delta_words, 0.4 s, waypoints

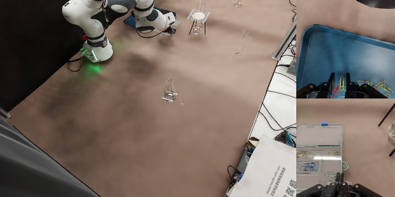R 101 876 1173, 35 76 54, 84 0 -54, 3. L -146 873 1367, 0 100 0, 40 0 91, 24. Camera 900, -6 82 56, 100 7 0

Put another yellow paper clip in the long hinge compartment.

R right 0 tipaway 0 close 3 L right 2 down 9 away 2 tipaway 0 open 1
